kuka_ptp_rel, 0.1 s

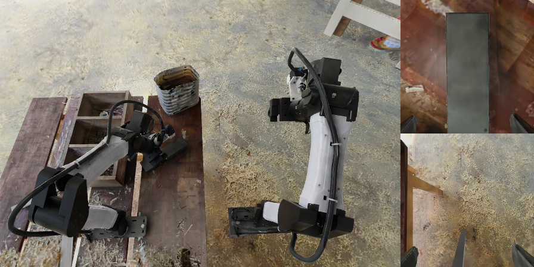R joints -14 78 99 -83 -6 -11, 279 -308 301, 48 0 -88, -2 -100 -1, 92. L joints -20 83 49 -37 14 34, 271 118 62, 22 -34 -92, -83 -55 1, 88. Camera -90 -29 866, 47 -2 -88, -4 -100 0

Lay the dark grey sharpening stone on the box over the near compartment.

L: PTP_REL {A1 -0.11, A2 0.20, A3 -0.22, A4 0.47, A5 -0.04, A6 -0.12}
L: GRIP(86.8)
